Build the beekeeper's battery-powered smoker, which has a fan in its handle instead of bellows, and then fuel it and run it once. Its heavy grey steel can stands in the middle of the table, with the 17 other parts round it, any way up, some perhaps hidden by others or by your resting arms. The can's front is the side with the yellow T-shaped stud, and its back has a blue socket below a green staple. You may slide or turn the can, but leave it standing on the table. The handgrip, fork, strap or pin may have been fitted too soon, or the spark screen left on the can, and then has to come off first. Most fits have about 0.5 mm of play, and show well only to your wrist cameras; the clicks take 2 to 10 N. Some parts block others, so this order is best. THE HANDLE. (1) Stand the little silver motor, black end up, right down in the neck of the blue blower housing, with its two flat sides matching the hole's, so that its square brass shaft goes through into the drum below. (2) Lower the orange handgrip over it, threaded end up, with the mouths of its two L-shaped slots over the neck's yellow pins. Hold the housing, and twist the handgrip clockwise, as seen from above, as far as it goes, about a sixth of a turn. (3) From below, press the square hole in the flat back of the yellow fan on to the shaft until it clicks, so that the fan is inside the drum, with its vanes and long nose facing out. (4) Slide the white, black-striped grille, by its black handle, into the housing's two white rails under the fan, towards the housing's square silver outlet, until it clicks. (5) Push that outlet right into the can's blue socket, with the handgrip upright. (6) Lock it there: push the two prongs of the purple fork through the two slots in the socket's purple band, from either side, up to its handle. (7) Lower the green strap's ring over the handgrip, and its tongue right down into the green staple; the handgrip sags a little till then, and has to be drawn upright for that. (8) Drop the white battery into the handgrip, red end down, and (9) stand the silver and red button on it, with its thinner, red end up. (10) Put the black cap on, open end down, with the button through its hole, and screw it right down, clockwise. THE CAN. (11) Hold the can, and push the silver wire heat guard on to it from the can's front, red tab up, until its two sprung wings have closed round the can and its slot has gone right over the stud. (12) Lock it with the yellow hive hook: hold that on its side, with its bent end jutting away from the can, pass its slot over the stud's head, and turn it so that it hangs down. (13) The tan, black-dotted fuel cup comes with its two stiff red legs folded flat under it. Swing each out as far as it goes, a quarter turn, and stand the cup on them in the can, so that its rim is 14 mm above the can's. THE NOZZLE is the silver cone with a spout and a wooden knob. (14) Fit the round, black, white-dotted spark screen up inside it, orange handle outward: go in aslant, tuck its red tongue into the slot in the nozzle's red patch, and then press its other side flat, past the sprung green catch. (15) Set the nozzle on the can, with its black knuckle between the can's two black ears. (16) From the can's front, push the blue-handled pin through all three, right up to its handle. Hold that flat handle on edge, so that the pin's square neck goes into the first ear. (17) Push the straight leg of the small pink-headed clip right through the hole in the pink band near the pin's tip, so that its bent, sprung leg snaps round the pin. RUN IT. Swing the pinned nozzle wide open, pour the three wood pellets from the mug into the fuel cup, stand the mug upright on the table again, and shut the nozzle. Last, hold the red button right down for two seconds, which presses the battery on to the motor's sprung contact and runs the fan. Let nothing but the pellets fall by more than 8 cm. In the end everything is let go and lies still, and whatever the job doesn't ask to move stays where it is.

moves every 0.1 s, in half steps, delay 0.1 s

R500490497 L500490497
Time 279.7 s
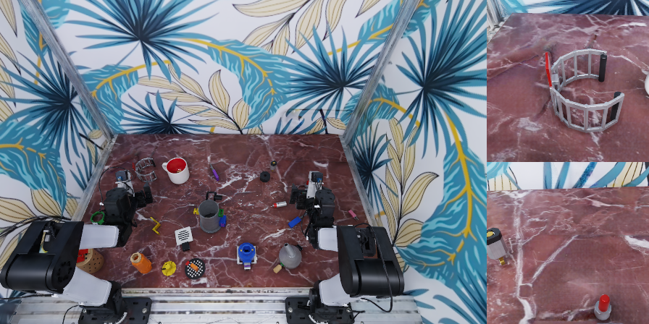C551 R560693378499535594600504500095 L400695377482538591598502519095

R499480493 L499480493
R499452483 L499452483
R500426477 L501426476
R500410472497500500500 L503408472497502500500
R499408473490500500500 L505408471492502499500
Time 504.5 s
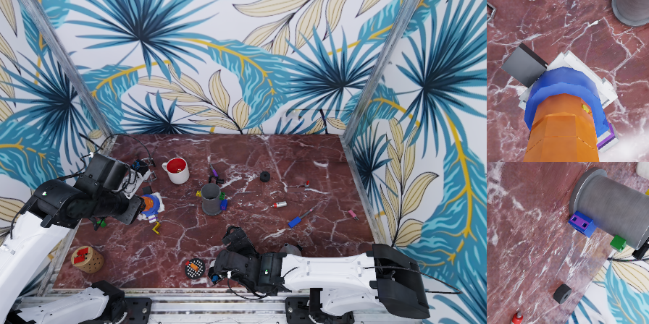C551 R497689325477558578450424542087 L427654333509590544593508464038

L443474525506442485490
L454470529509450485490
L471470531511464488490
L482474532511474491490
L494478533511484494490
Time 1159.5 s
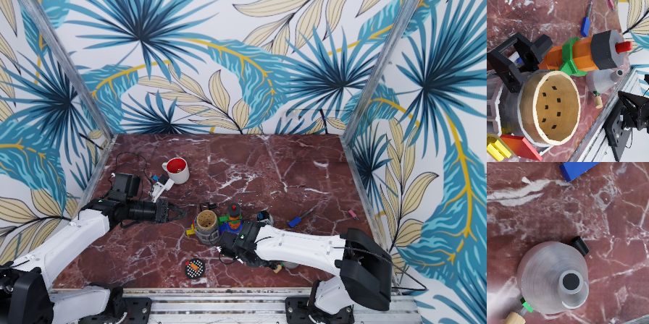C551 R533693317549581533585447503075 L457678338587548512550418473023

R514508504499496493500
R511502504499498493500
R511498504501498492500
R510496502501500492500
R511496501501500492500
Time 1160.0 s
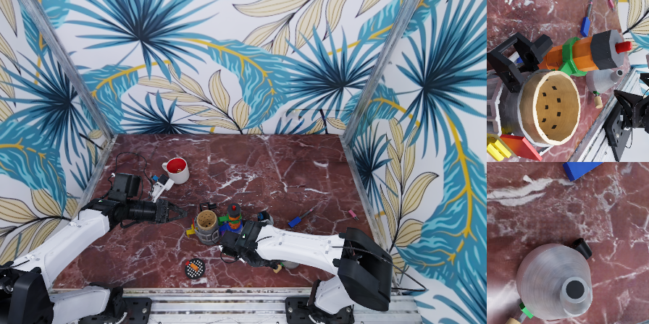C551 R533695318549581533585447505075 L457678338587548512550418473023

R511494501501498492500
R511494501501498492500
R511494501501500492500
R511494501501500492500
R511494501501500492500
R511494501501500492500
R511494501501500492500
R511494501502500493500
R510494502502500493500
R507494502
R507494502
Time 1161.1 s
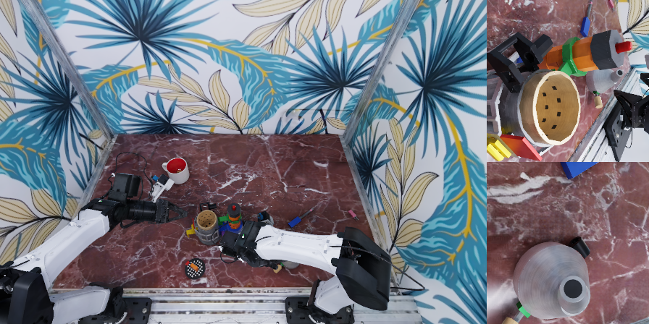C551 R534695317550580532584446505075 L457678338587548512550418473023

R505494503
R505494503
R505494503
R505494503
R505494503
R505494503
R505494503
R503496503
hold
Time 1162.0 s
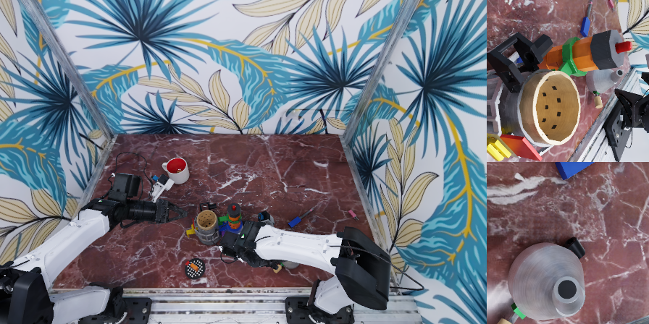C551 R535694318552579533583444505075 L457678338587548512550418473023

hold
hold
R504506505500498500463
R509512508500498500463
R513520510500498500480
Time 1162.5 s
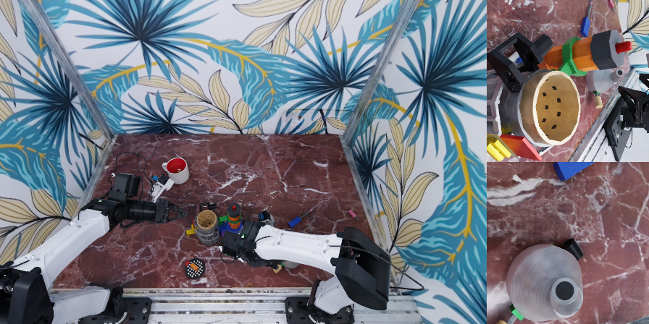C551 R535694318552579533582444504048 L457678338587548512550418473023

R512524511
R503518510
R500516510502496506500
R500516510502496506500
R503516510501498504500
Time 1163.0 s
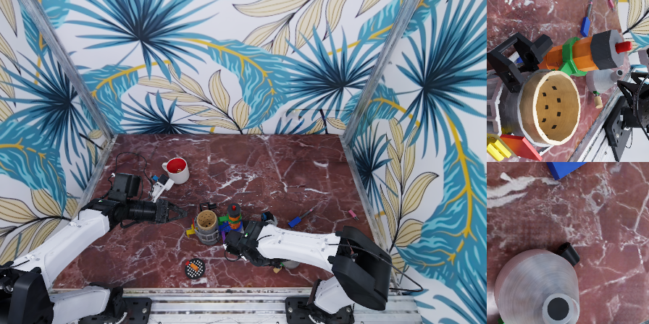C551 R538698319554578532581442504038 L457678338587548512550418473023

R502514512502498506500
R502514512502496506500
R503516510502496506500
R500512510502496506500
R495506509502496506500
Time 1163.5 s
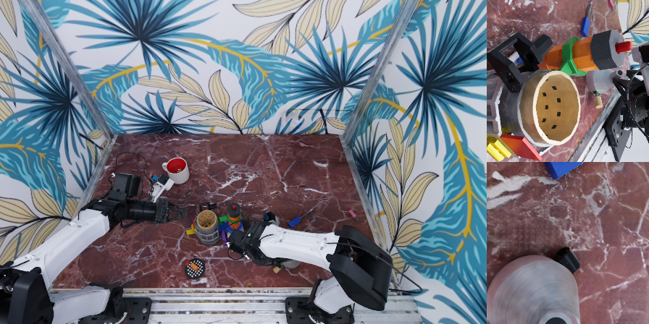C551 R540701320554578532581442504038 L457678338587548512550418473023

R492502506502496506500
R494502505502496506500
R495502504502498506500
R495502504502498506500
R495500504
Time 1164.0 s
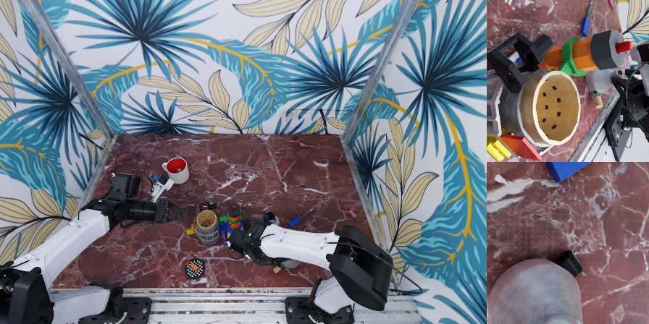C551 R540701321553578532582442504038 L457678338587548512550418473023

R495500504
R495500504
R495500504
R495500504
R497500503
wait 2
R504508502
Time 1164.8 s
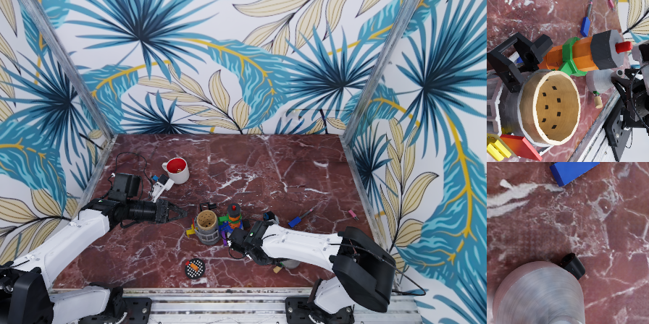C551 R539701321552579533583444504038 L457678338587548512550418473023

R507512505
R505510503
R500504503
R497500503
hold
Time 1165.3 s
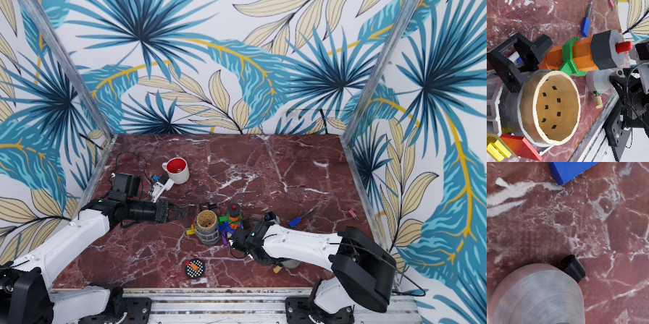C551 R540702321552579533583444504038 L457678338587548512550418473023

hold
R498500501500498500470
R498500501500498500470
R498500501500500500485
R500500500500500500487
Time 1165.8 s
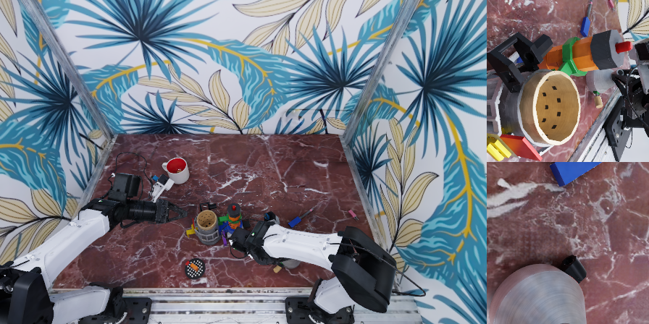C551 R540702321551579533583444505022 L457678338587548512550418473023

R498500501500500500487
R500500500500500500487
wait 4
R500492500 L502494499507502502500
R500484500 L503490497515502503500
R498460501501498502490 L507476492536506507500
R497438500 L511464488556508512500
R487406500500490513490 L516452485575512516500
R479388499499482521490 L515446490588512519500
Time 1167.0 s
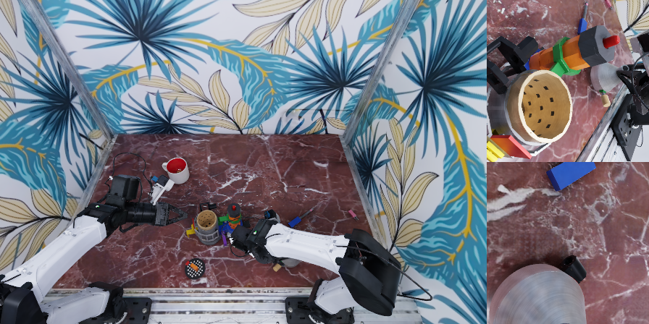C551 R539698322549580535584446504022 L458675335586548516551424459023

R468370495498470535490 L515446496593510520500
R456362490495460545490 L514446499596508520500
R444360488493450555490 L514446501599508520500
R435360486494444559490 L514442504599506520500
R427364487495440563490 L512438506600504519500
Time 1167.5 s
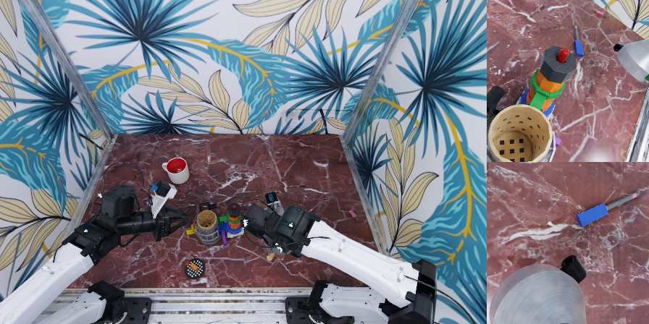C551 R532671323515588545595474519022 L463665330584544532549463421023

R417362487496438568490 L512434506602504518500
R412364489497438569490 L512432506602504518500
R404362490499436572490 L512428506605504518500
R403368488504438572490 L513426503605504518500
R403372488505440570490 L511424501605504515500
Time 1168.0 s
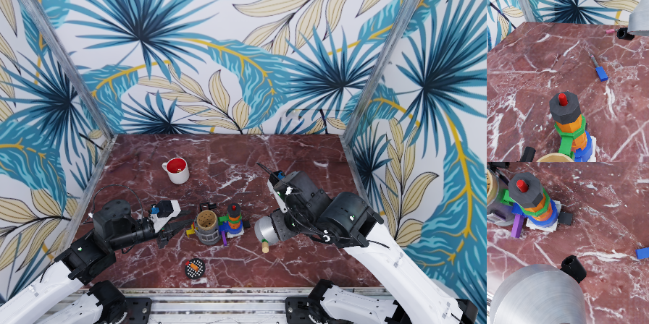C551 R524649322475588541590506543022 L467656327584532543542513410023

R406378491507444566490 L512420498605504515500
R408380495509448562490 L512418496605506513500
R415386494512454560490 L512418493605506513500
R421388492513456557490 L512418490605506513500
R430392493513460554490 L513418487601508511500
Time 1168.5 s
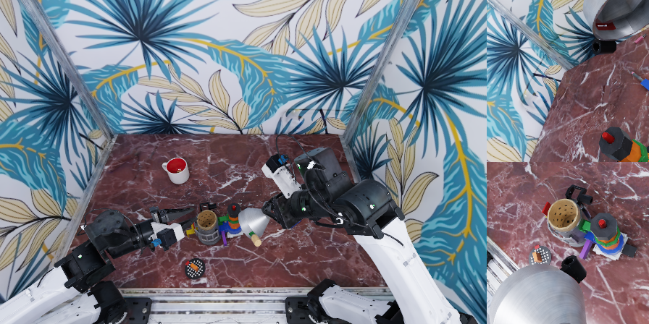C551 R514633322441575529572533561022 L471645324587512548527570434023

R435392496513464551490 L514418486598508510500
R442402495513468548490 L513422484592508508500
R448408493514470546490 L514424479587510506500
R454418494514472540490 L514430479578510507500
R459422494515476534490 L512430477573510505500
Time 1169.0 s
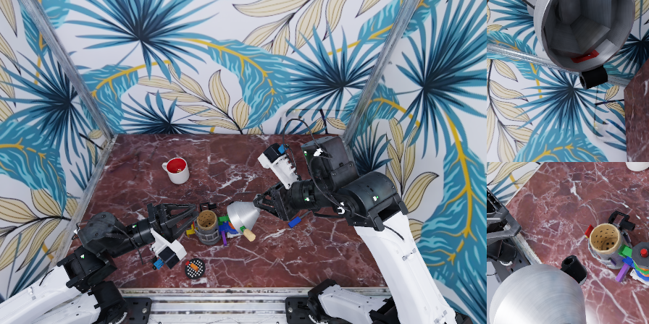C551 R508624321426564522558544568022 L474635321590496543515596478023

R463430496515480529490 L511430478565508501500
R469438497516482526490 L508428478561508499500
R472442497515484524490 L505432481552508497500
R472444497515484524490 L503438482544506498500
R472444497513484523490 L500444487535504495500
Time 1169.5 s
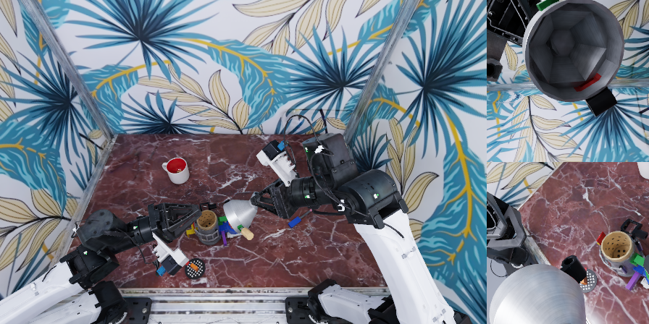C551 R507622321423561520555547570022 L476630319593489535508599509023

R473446499513486523490 L500452490527502496500
R473446499513486523490 L498458494521502494500
R475446497513486523490 L496462495514500491500
R475446497513486523490 L495464497511500491500
R475446497513486523490 L496464498508498491500
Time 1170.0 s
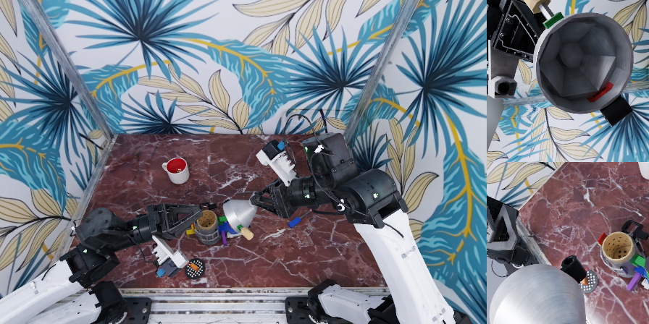C551 R507622321423560519554547570022 L477628317594488531507598519023

R475446497515486521490 L494466499508498491500
R475446497515486521490 L494466499508498491500
R476452499514486520490 L493466501508498491500
R477458498511488520490 L494466499507498492500
R477460498509488518490 L494466499505498491500
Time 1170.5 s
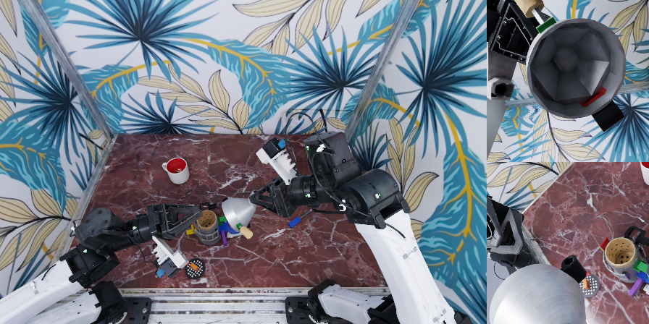C551 R506620321421558520552547571022 L477627317594487531507598520023

R479462499509488518490 L494466499505498491500
R480464498508488517490 L494466499505498491500
R480464498510488515490 L494466499505498491500
R480464498510490515490 L494466499505498491500
R480464498510490515490 L494466499505498491500
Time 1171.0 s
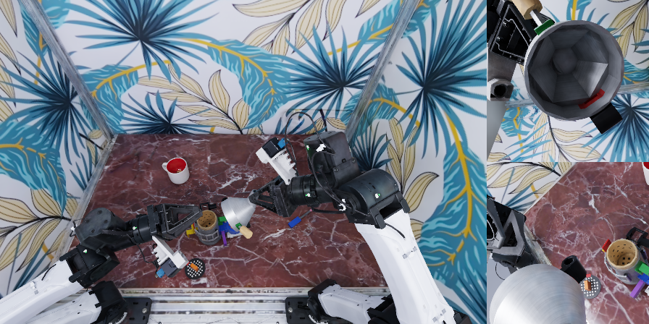C551 R506619321421558519552547572022 L477627317594487530507598520023

R480464498510490515490 L494470499505498491500
R480464498510490515490 L496478501503498495500
R480464498510490515490 L497490503
R480464498510490515490 L498494501
R483466498509490514490
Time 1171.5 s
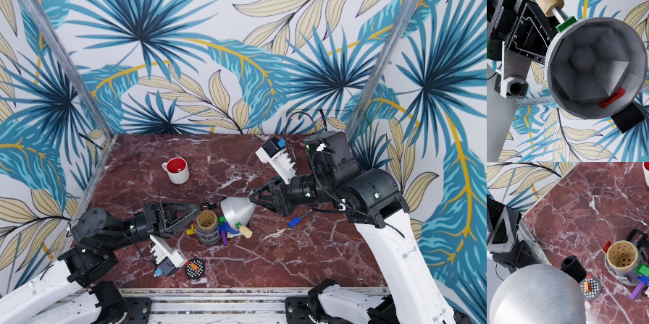C551 R505619321420557520551547572022 L477624316594483530510597523023

R487474497506492511490
R493486498503494507490 L498498504
R496494498 L498498504
R496496498
R496498498
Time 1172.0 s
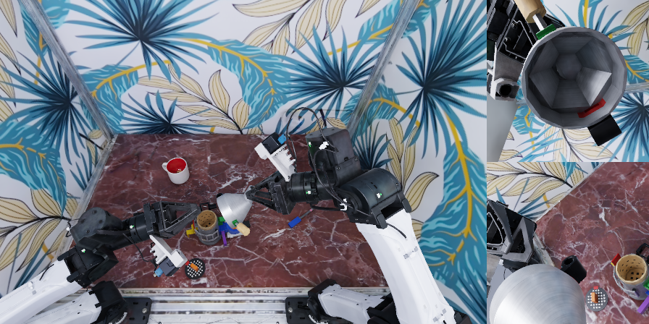C551 R504615321417552518546547575022 L477623316594483530510597523023

hold
hold
hold
hold
hold
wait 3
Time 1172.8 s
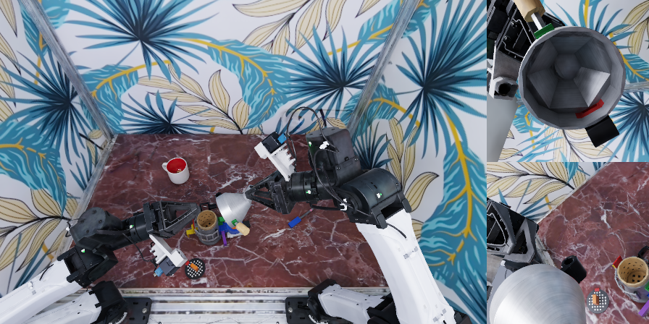C551 R503615321416551518545547576022 L477623317594483530510597523023

hold
L501514502492498506507
L503526503485496510507
L509558508469492522500
L513586510454490535500
L517614515440486546500
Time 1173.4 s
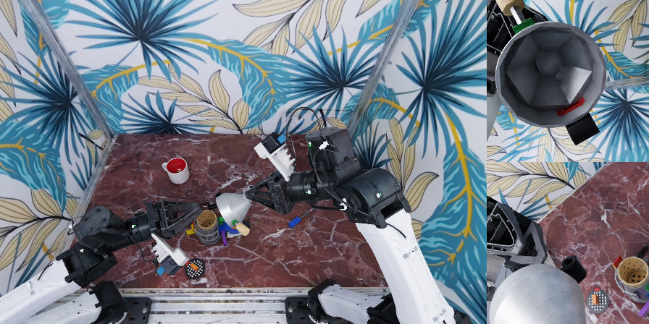C551 R503615321416551518545547576022 L477627318594491534504599515029

L517634517429482555500
L516656520421480561500
L512666518418478564500
L502662509421476564500
L496656501422478563500
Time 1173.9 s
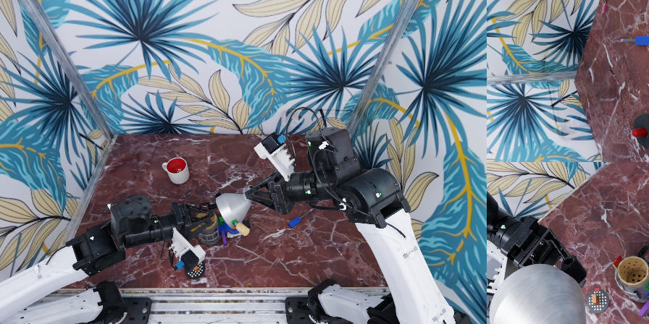C551 R503615321416551518545547576022 L482649322584538538472591470029

L476646483429476565500
L460638473436474567500
L438636455443474572500
L420636446448474578500
L409632442452474580500
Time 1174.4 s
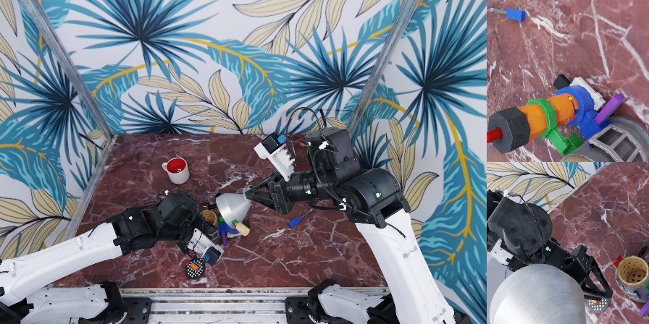C551 R503615321416551518545547576022 L480673322557578526451558435029

L407624442456474579500
L410610446460476571500
L419596450465478565500
L436574459472484548500
L450560463479490538500
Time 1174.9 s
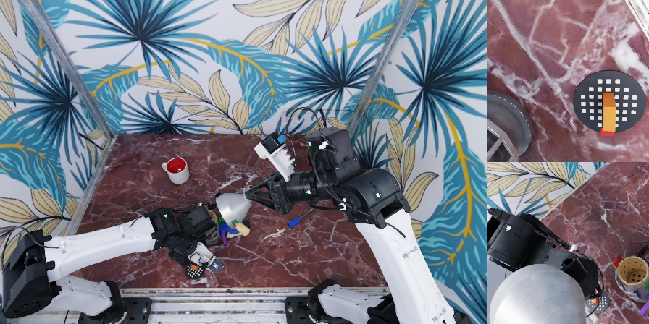C551 R503615321416551518545547576022 L466697314509599507447511416029

L465542472485494523500
L471538474488498517500
L474534475490500513500
L476534476489502512500
L477528478490504510500
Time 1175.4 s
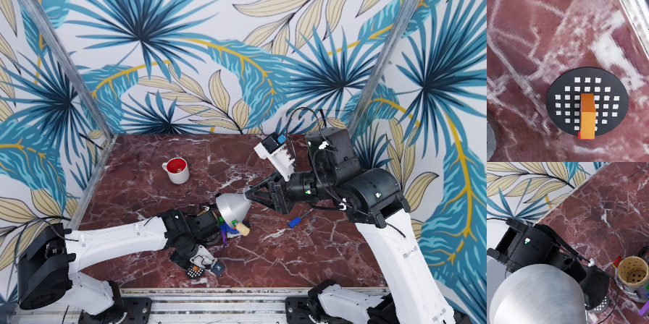C551 R503615321416551518545547576022 L463703312500600503451503413029

L480524478492504509500
L480520478492504509500
L478520476490504510500
L478520476490504510500
L478520476490504510500
L478520476490504510500
L478520476490504510500
L478520476490504510500
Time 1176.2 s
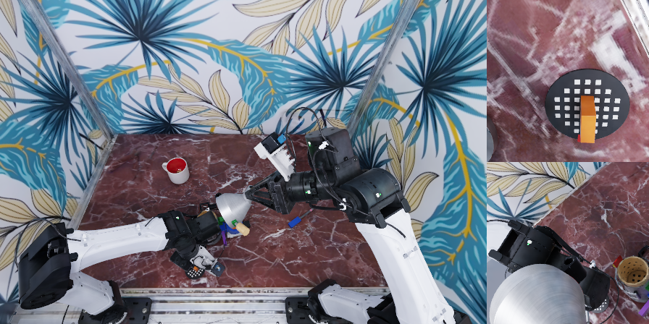C551 R503615321416551518545547576022 L463703312500600504451503413029

L481516479491502508500
L485510484492502506500
L491504489494502502500
L495502491
L495502491
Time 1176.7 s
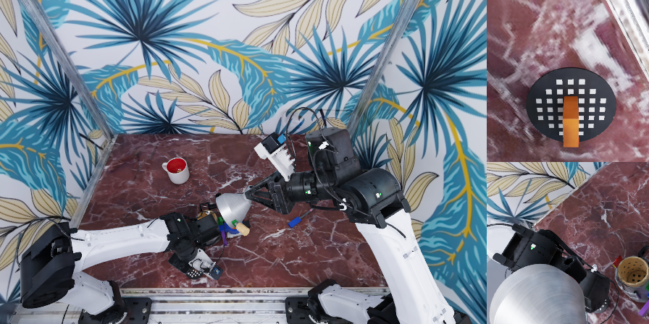C551 R503615321416551518545547576022 L461705311497600501450499413029

L495502491
L495502491
L495502491
L497500493
L496500495
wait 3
